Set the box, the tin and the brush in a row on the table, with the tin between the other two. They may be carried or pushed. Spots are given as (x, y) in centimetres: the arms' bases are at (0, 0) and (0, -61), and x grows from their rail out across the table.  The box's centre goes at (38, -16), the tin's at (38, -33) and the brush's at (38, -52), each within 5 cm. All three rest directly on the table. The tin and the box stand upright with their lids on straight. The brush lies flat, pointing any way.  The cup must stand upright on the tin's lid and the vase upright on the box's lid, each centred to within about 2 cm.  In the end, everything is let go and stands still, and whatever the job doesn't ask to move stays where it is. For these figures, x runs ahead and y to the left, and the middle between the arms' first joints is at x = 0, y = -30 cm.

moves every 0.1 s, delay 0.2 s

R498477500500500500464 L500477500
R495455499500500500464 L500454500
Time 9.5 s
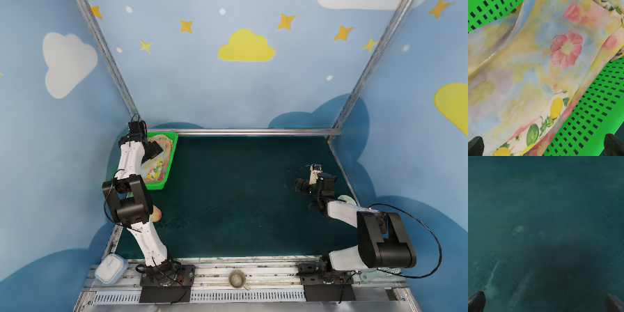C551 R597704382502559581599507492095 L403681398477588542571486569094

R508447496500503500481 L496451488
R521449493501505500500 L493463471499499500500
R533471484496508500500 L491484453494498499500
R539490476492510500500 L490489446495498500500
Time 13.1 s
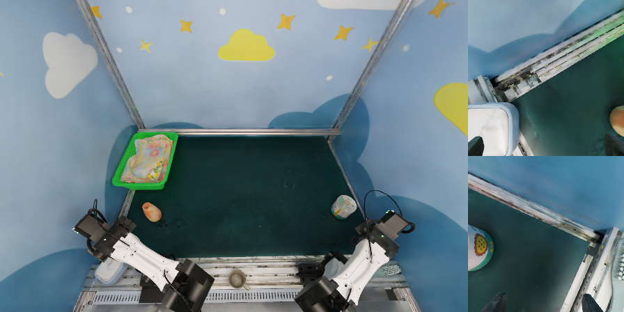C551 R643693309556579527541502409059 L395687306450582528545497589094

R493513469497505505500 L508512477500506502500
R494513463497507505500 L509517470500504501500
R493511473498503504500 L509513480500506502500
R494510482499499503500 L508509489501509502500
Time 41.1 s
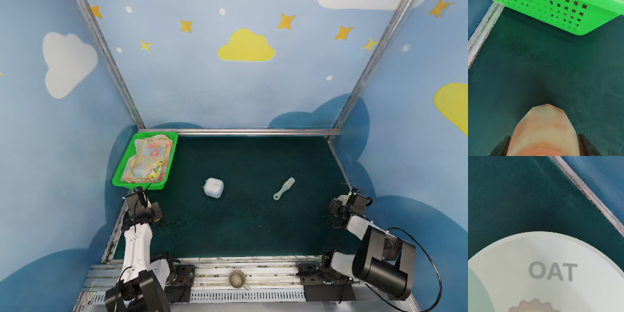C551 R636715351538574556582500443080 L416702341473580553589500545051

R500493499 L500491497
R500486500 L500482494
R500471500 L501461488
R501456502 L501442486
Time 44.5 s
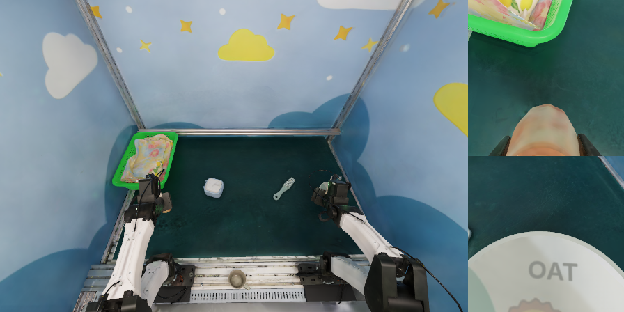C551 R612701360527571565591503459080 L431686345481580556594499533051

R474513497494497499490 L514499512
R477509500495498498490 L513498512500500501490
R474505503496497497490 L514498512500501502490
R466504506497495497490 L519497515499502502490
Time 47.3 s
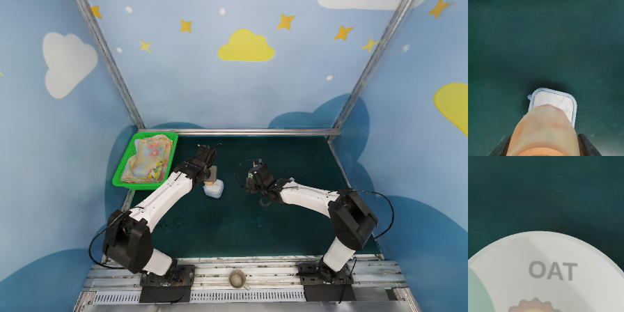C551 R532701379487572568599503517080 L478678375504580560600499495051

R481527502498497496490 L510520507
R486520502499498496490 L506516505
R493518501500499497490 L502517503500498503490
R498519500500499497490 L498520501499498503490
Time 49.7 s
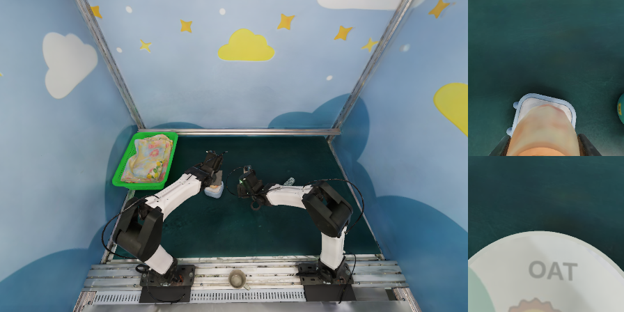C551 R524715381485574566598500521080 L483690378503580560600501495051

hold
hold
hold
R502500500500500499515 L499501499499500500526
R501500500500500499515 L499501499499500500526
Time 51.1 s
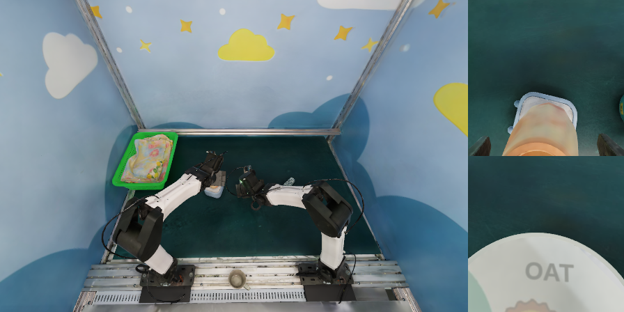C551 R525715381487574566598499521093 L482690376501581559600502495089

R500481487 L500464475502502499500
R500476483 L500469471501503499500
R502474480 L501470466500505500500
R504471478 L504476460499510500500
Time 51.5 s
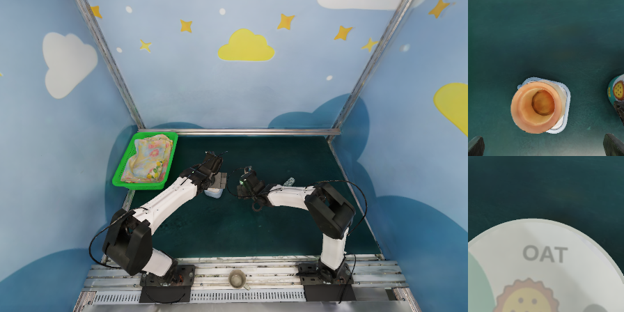C551 R526714378487574565598498522093 L482682369503581559600501493094

R506470476 L506486456498515500500
R507477479 L505495463498515501500
R509476478 L507504461496519502500
R512475476499503500500 L509507461496522502500
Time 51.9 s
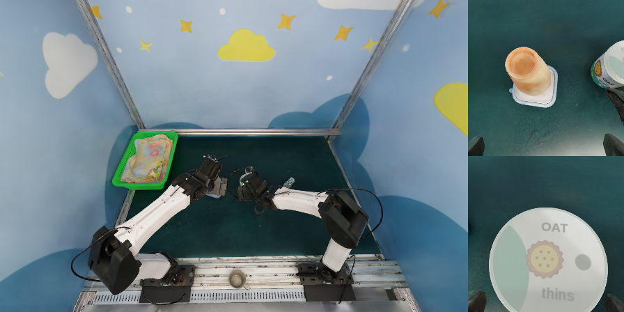C551 R526705372485574566597499524093 L484675358509580559599500484094

R521474476499504499500 L512509458496526501500
R528473479499505500500 L513507457497528501500
R537479485499506500500 L513506459497529501500
R543486488498506499500 L514507459497530501500
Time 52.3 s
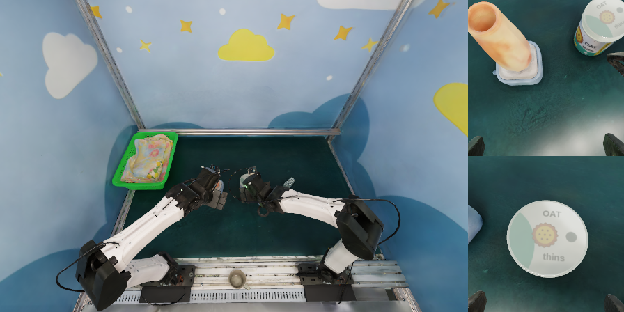C551 R528698366485574566597499523093 L486678346518583553594501465094

R545490492498507499500 L513509460497530501500
R545492494498506499500 L512509460497530501500
R542492493498505500500 L512508461497530501500
R541493492497504500500 L512508461497530501500
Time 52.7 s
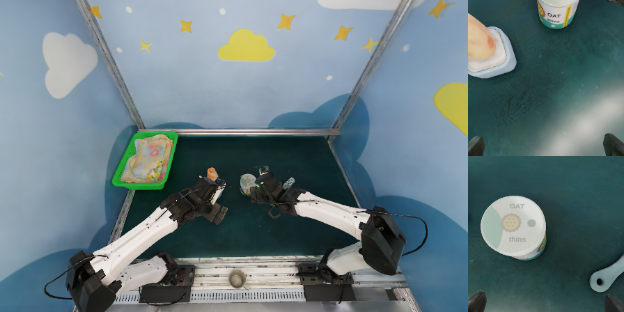C551 R541692363489574567599499517093 L489682335530585544581502442094

R540494490497503500500 L512509461497530501500
R539495489497503500500 L511509460498530502500
R539496488497503500500 L510509460498530502500
R538496487497502500500 L510508460498530501500
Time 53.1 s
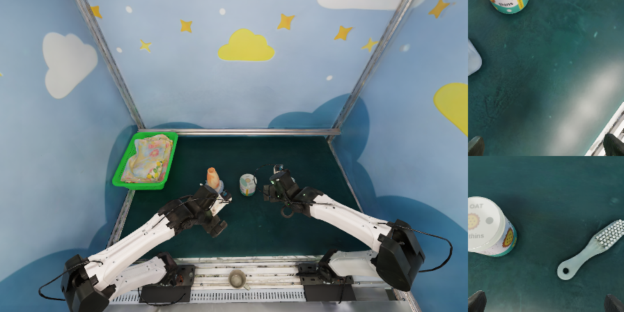C551 R555689363494574567600499510093 L492685324538587532563501422094

R538496487497502500500 L509508460498530501500
R537496485497502500500 L508509459498530501500
R536496485497501500500 L508508458498530501500
R535496483496500500500 L508509458498529501500
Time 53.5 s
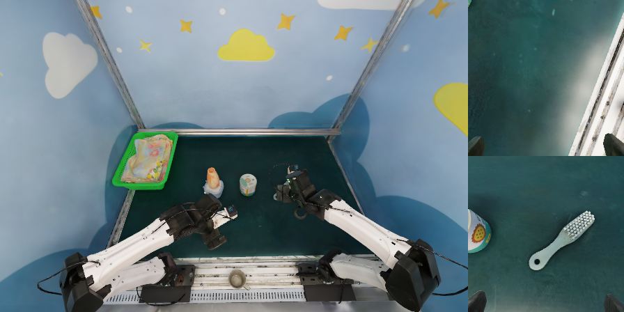C551 R568687360498575566600499504094 L495689313542589519539502408094

R529496485496499500500 L508508457498529501500
R523497486496499500500 L508508456498529502500
R514499488497497501500 L507508455498527502500
R509499490497497501500 L506508457498525502500
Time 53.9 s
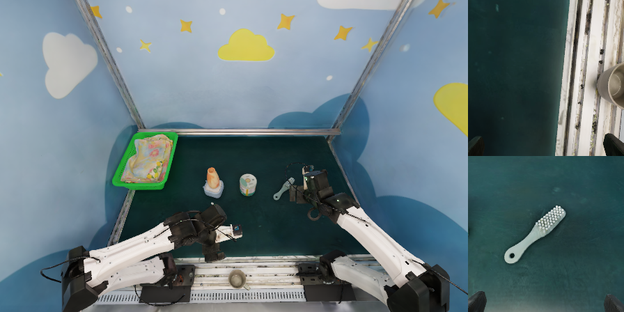C551 R581684357502575566600499499094 L497692301543590506511502401094

R504499493498497501500 L504508465498519502500
R501500495499497501500 L504505472498515501500
R500499496 L504503476498512500500
R500498497 L505502479499511499500
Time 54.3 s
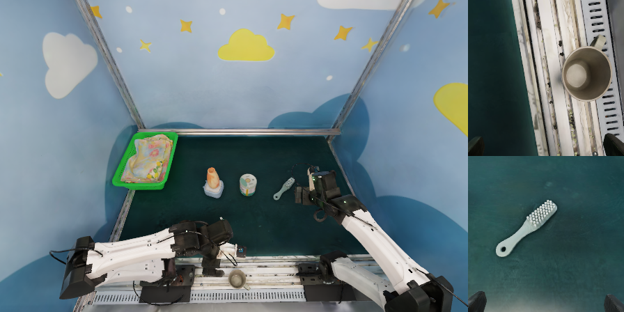C551 R585684355502577564600498499094 L499695289540591496487501401094

R500499497 L504501483499508499500
R500500497 L504501487499506499500
R499500498 L503500489499505500500
R499500497 L503500489499505500500
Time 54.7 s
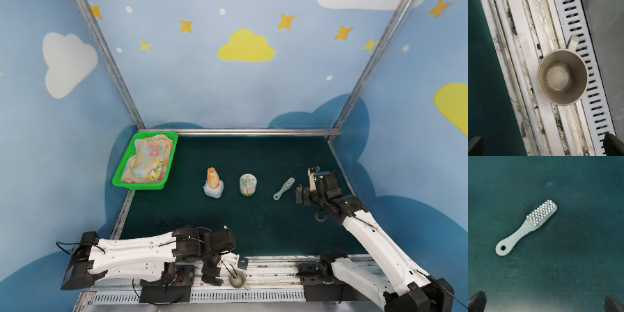C551 R585683355501577564600498500094 L500696283539592491476501403094

R499500497 L503500489499504500500
R499500498 L504499490499504499500
L504498491499503499500
L504498493
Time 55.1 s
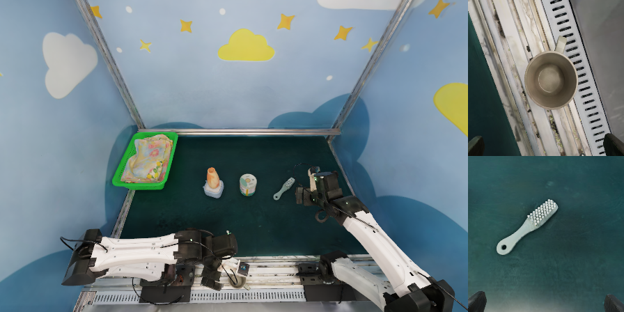C551 R585683355500577564600499501094 L500697280537592490471501404094

L503498495
L503497497
L503497498
L502497498
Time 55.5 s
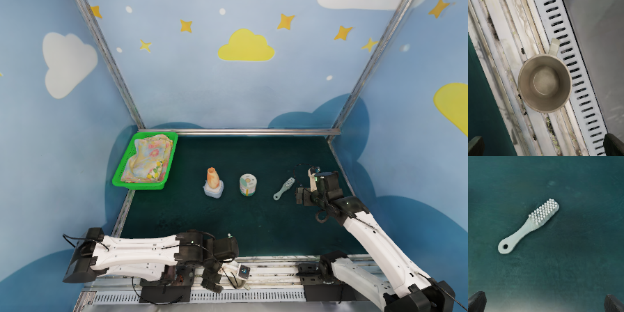C551 R585683354499577564600500501094 L500697279537592489470501405094

L502497498
L502497498
L502497498
L502497498
L502497498
L502497498
L502497498
L502497499
L501498500
hold
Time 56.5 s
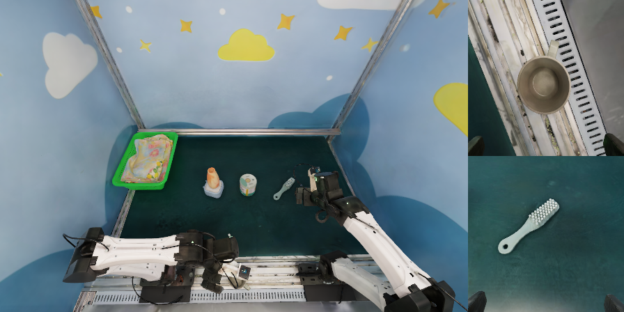C551 R585683354499577564600500501094 L501697279537592488470500405094

hold
hold
L508512498
L516524495
L517529495
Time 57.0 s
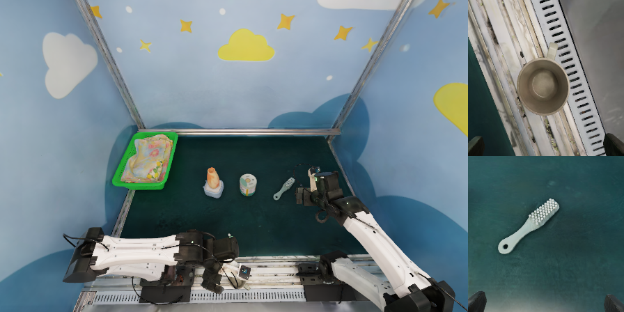C551 R585683354499577564600500501094 L501696278538592488469500405094

L514534496
L512529499
L510523500
L508521501
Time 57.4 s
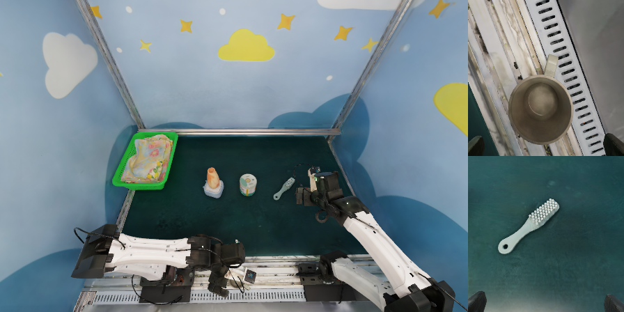C551 R585683354499577564600500501094 L506704276537592486468498405094

L507519501
L504520501
L501519501
L500517501
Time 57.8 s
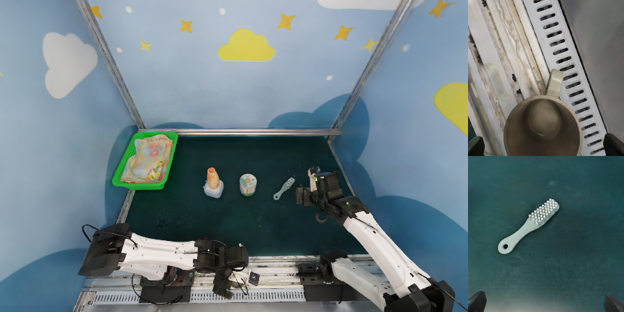C551 R585683354499577564600500501094 L509708275539591486468499405094

L499514502
L499515502
L498516502
L497517502502499502500
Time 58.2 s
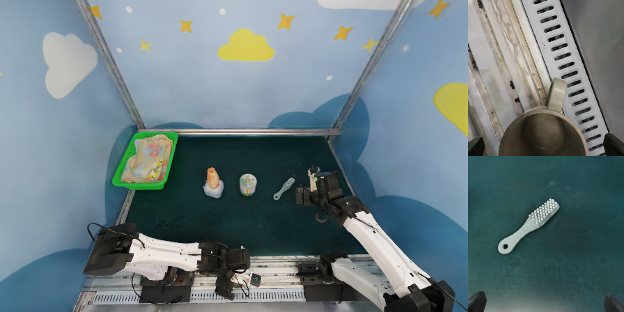C551 R585683354499577564600500501094 L511711275540591486468499405094

L495514502502499502500
L495511502502499502500
L495509502502499502500
L494510503502499503500
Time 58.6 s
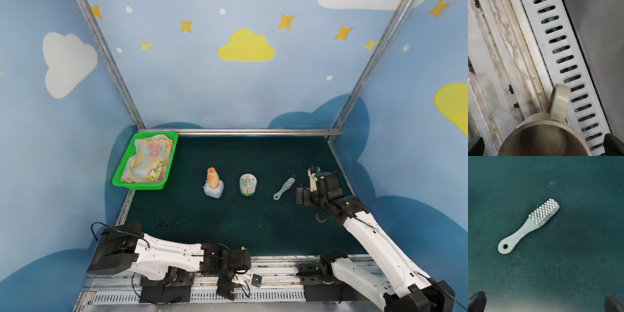C551 R585683354499577564600500501094 L512713275540591486469499405094

L493510503502499503500
L492510503502499503500
L493508503502499503500
L496505502
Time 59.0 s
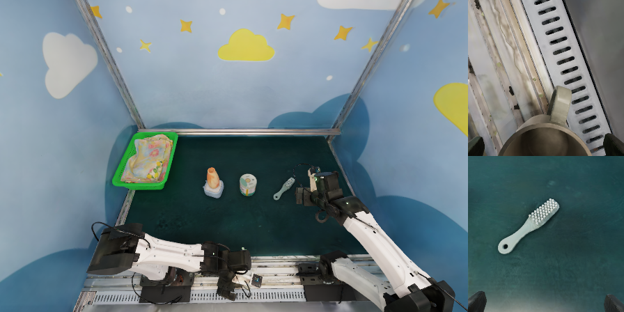C551 R585683354499577564600500501094 L512714275540591487469500405094

L498502501
hold
hold
hold
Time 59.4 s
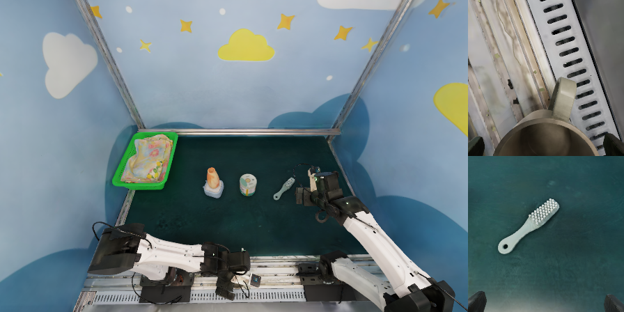C551 R585683354499577564600500501094 L511715275538592488469501405094

L499501499500500500460
L499501499500500500460
L500500500500500500460
L500499501500500500460
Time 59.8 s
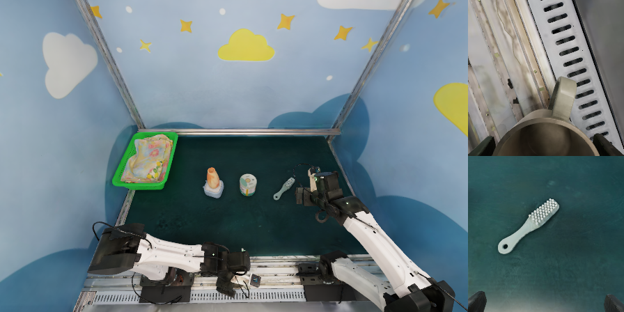C551 R585683354499577564600500501094 L510715275538592488469501405068

L500499500500500500460
L500499500500500500460
L500491500
L500483500
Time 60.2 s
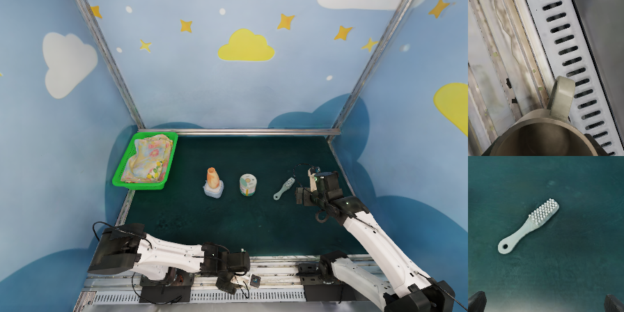C551 R585683354499577564600500501094 L510716275538592488469501405060

L501464500
L503446500
L505453500
L500472500
L493494500
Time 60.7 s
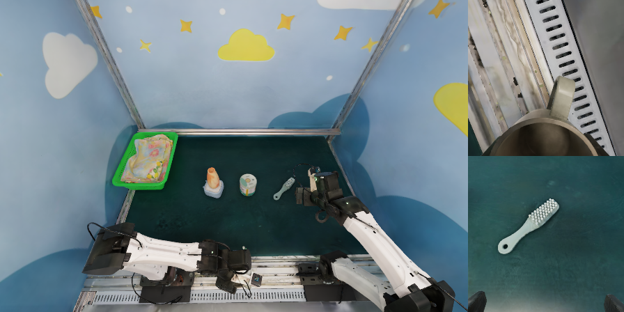C551 R585683354499577564600500501094 L511706275539591488469501405060

L494499500
L499496500
L502495500
L504495500
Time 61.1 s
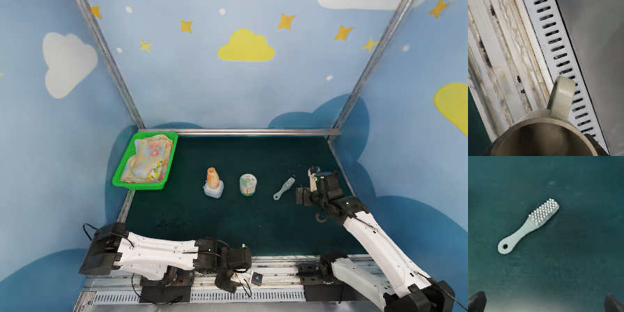C551 R585683354499577564600500501094 L510703275537592488469500405060

L505495500
L504496501
L503497500
L503497500
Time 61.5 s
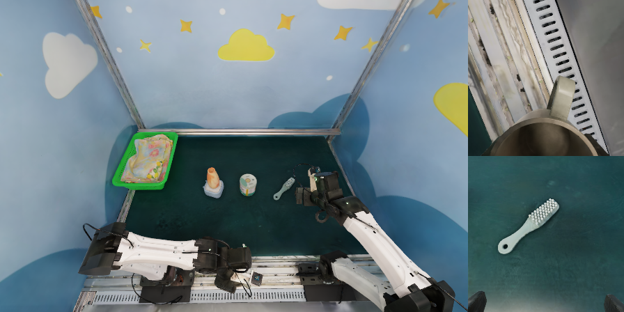C551 R585683354499577564600500501094 L510702275537592488469500405060

L502498500
L502498500
hold
hold
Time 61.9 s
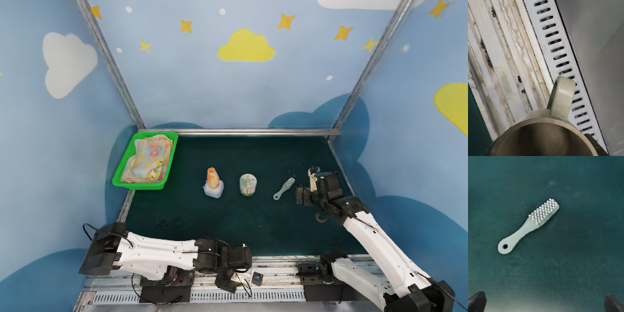C551 R585683354499577564600500501094 L510702275537592488469500405060

L504498515500496499490
L506497530500492499490
L507495542500489499490
L505498530499493500490
L504499527498494502490
L503500529498492503490
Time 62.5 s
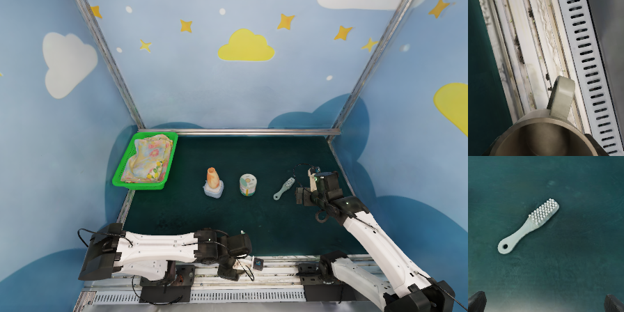C551 R585683354499577564600500501094 L512700285541591494481502402060

L504498536498489502490
L501500526498492503490
L500501525497491503490
L501500528497489504490
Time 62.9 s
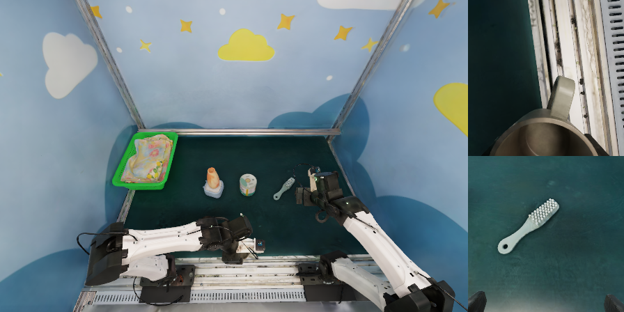C551 R585683354499577564600500501094 L515697297543590500493503400060

L501499531497487503490
L502497536497485503490
L501497536497483503490
L501499533497484504490
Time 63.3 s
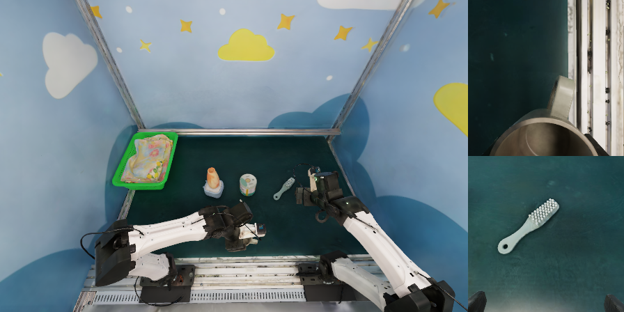C551 R585683354499577564600500501094 L517694307543590505506502400060

L501499534497482504490
L500500536497481504490
L499500533497482504490
L499500535497481504490
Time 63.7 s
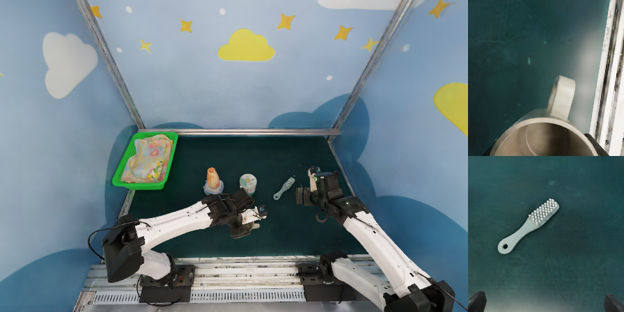C551 R585683354499577564600500501094 L519691319542590512523502403060

L500500536496481504490
L499501533496482504490
L499502535497481504490
L498502536496480504490
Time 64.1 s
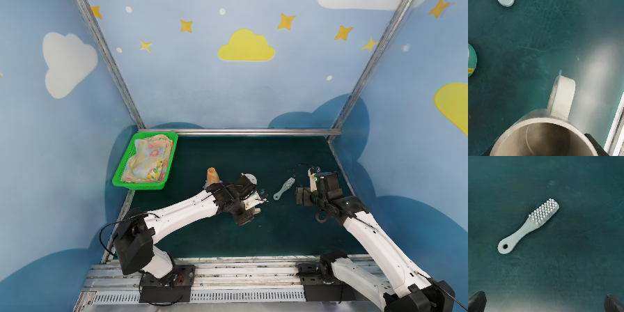C551 R585683354499577564600500501094 L521687332540590519541501409060

L499502535496481504490
L499502538497481504490
L498503538496481505490
L498504538496481505490
